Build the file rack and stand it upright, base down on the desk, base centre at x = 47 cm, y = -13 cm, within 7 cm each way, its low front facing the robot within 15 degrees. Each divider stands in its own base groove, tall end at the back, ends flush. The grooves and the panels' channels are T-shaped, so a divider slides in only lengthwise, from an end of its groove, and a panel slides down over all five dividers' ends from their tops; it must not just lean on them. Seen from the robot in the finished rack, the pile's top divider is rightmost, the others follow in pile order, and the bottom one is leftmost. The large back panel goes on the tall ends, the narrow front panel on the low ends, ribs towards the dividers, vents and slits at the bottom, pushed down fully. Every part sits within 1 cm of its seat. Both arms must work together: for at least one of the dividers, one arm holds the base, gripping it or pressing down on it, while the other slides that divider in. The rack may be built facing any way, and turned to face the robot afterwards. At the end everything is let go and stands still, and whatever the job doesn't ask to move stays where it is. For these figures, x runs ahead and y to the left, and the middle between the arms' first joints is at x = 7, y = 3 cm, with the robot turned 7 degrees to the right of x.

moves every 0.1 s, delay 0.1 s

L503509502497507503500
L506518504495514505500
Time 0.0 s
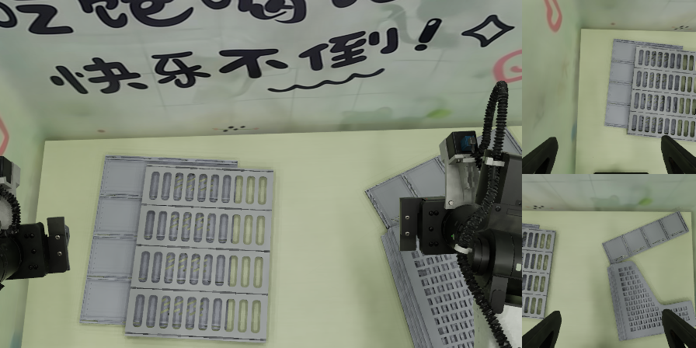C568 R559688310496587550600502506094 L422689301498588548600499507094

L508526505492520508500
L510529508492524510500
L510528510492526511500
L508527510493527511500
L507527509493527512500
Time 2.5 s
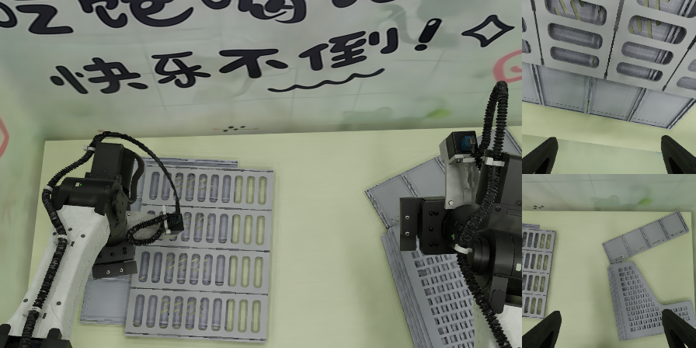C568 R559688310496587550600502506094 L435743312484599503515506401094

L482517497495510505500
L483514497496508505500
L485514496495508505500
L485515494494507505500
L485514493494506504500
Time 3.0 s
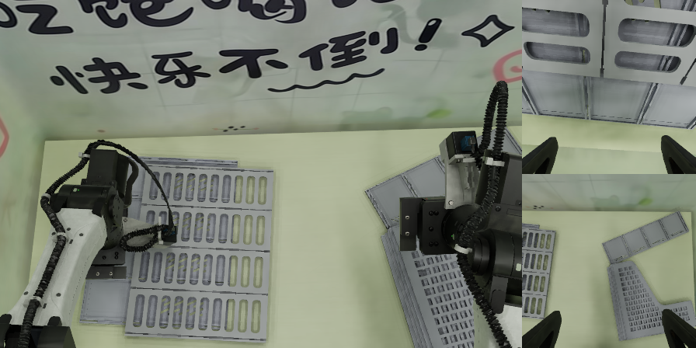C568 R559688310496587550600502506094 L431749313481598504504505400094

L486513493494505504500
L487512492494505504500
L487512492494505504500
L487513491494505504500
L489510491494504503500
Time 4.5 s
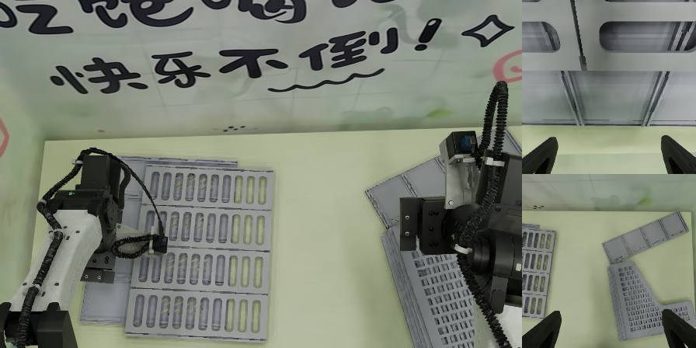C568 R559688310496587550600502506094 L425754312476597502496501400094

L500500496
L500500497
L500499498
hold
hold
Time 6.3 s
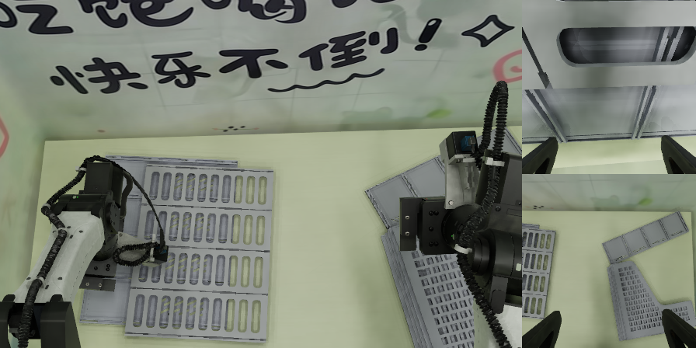C568 R559688310496587550600502506094 L425759308476597496496495400094

L502503511505500501500
L502502510505500500500
L502502509504500500500
L502502509504500500500
L502502508504500500500
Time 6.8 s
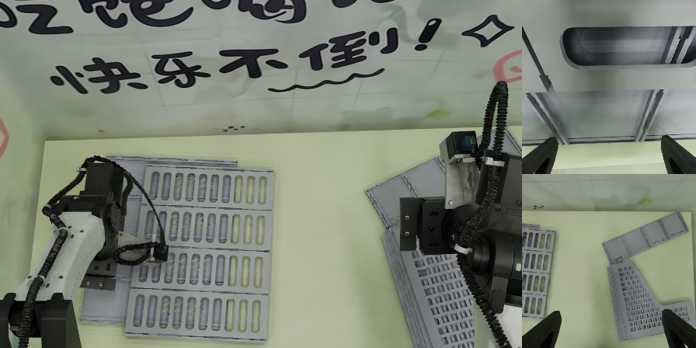C568 R559688310496587550600502506094 L425760309475597498496497400094

L501502505
L501501503
hold
hold
hold
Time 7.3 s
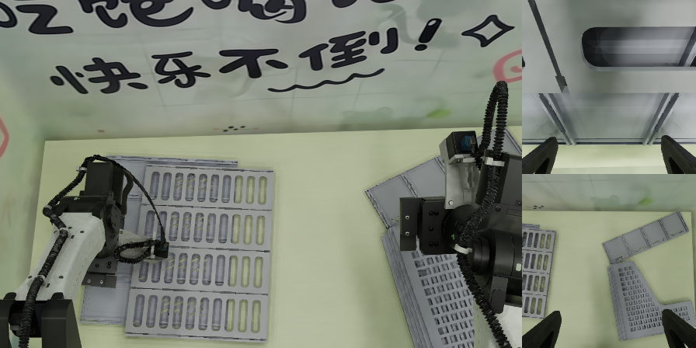C568 R559688310496587550600502506094 L425760311475597501496500400094

hold
L502501500
L504503500
L506505499
L508506499
L506504498
L503502499
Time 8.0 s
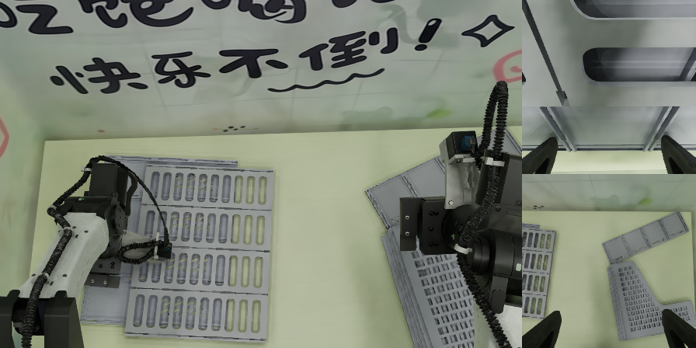C568 R559688310496587550600502506094 L426761311475597501496500400094

L502502499
L502502499
L502502499
L502502499
L502502499
L502502499
L502502499
L502502499
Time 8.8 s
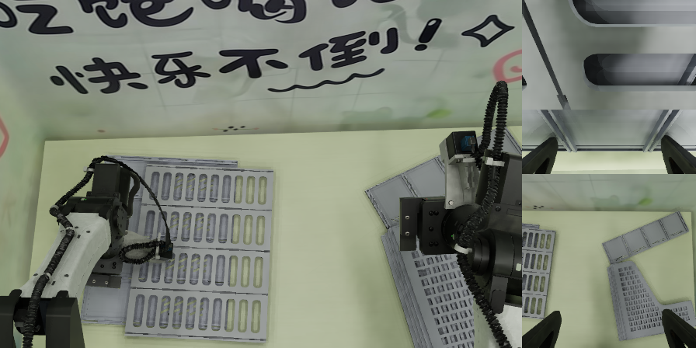C568 R559688310496587550600502506094 L426761311474597501497500400094

L502502499
L501502499499500499476
L501502499499500499476
L501502500500500499484
L501502500500500499484
L501502500499500499484
L501502500
hold
L501502500
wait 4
L501502500
L501499500
L500496500500500500490
L502494501
L504492502
L513492507500498500490
L522492512
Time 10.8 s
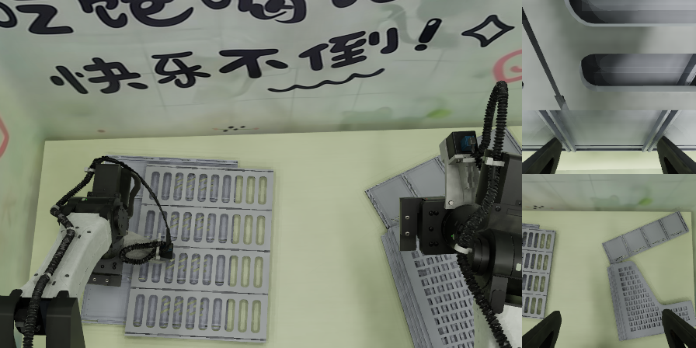C568 R559688310496587550600502506094 L427761311474597501497500400087

L532491519500496500490
L534492521500495500490
L526492515500494499490
L521492512500494499490
L518492510500494499490
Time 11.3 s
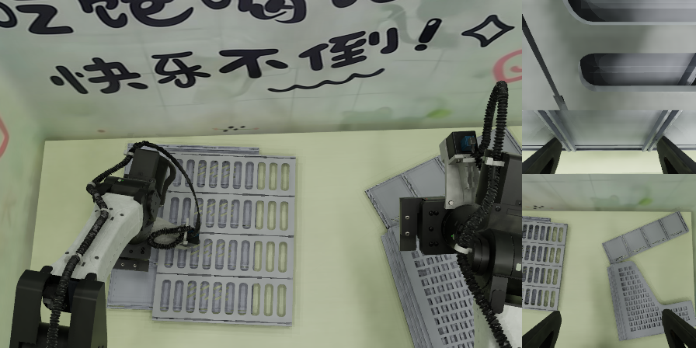C568 R559688310496587550600502506094 L438761317473596500498500400087

L519492512500495499490
L518492510500496499490
L513492507500496499490
L510493506500496499490
L510494506500497499490
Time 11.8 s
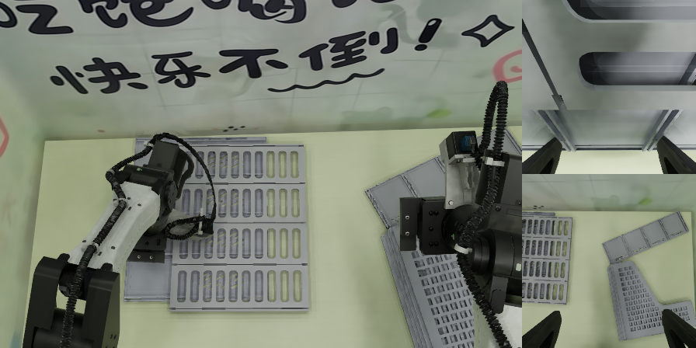C568 R559688310496587550600502506094 L443761321472596499502500400087

L510495507
L511495507
L509495506
L507497505
L505499505500498498490
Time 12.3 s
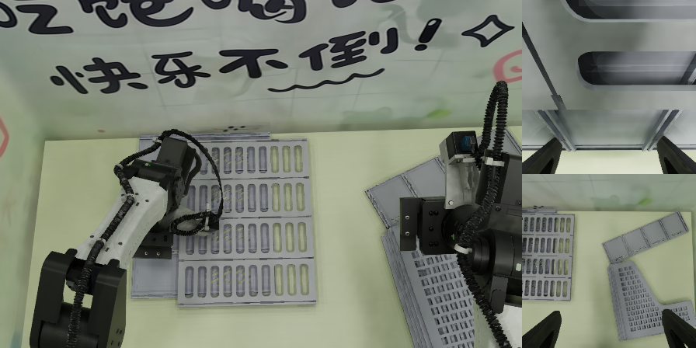C568 R559688310496587550600502506094 L446761322472596499504500400087

L504499504
L504499504
L504499504
L504499504
L504499504
L504499503
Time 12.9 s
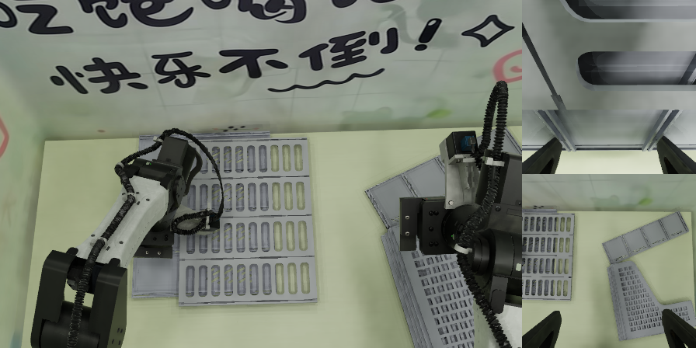C568 R559688310496587550600502506094 L446761322472596498505500400087

L504499502
L503499502
L503499502
L503499501
L503499501
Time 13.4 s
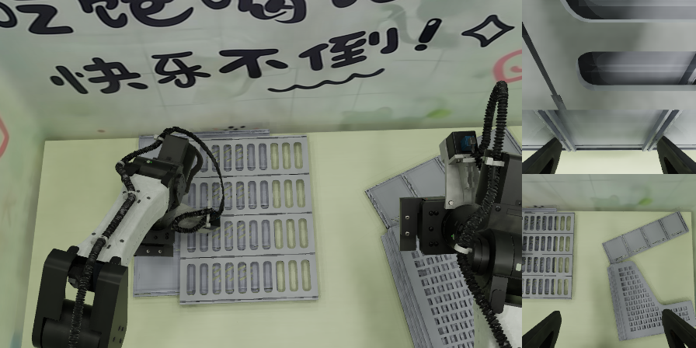C568 R559688310496587550600502506094 L446761323472596498505500400087

L503499501
R503514503496497499500 L503499501500500499514
R507529506492495498500 L502499501500500499508
R509542509488492497500 L502499500500501499507
R509533510492493497500
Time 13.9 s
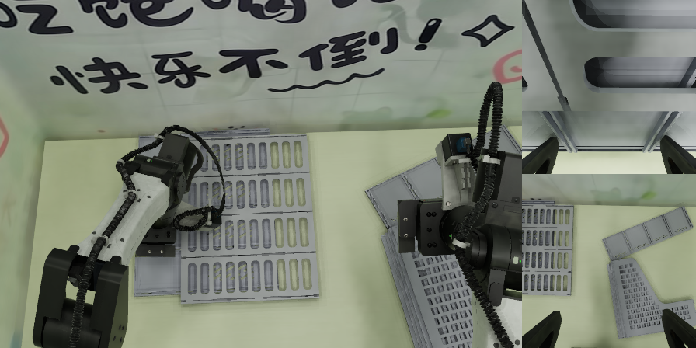C568 R559693310495589544600502508094 L447761323474597498506500400093

R510530512493492497500 L499498499
R512530512494491496500 L498497499
R514538513491490496500 L498496500501501501500
R511532510493492496500 L498496500
R511532510493492496500 L498493500
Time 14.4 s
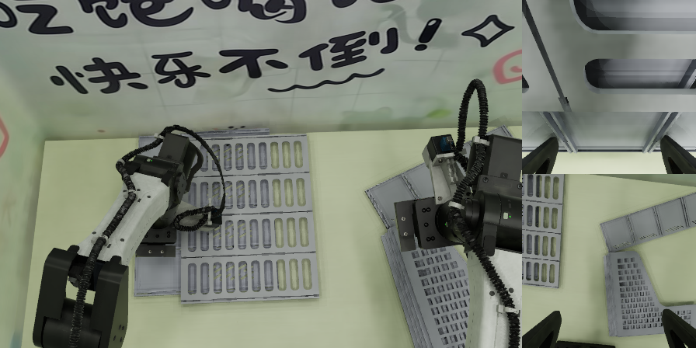C568 R562708313493595530599502516094 L447761323474597498507500400093

R512532510493491495500 L497489500502501501500
R515540511490490495500 L497486501503501501500
R513533509491492496500 L497486501503501501500
R513534508491492496500 L497481501503501500500
R514534508491491495500 L498476502503501499500
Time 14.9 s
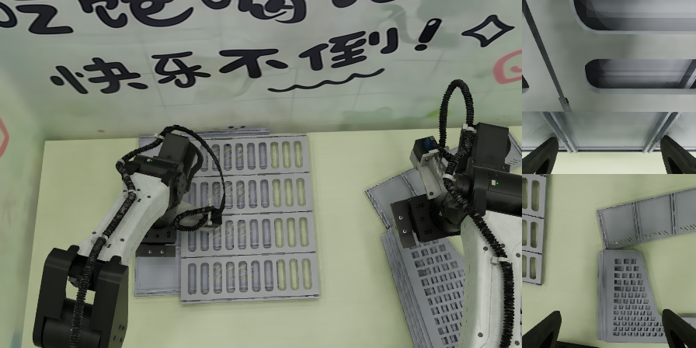C568 R564721317493598518597502526094 L447761323474597498507500400093

R515542508489490495500 L498472503503502498500
R513534505491493496500 L497472503503501499500
R512535503491493496500 L496471503503501496500
R512535504492493496500 L496470504503502493500
R512537503491493497500 L497469504503502492500
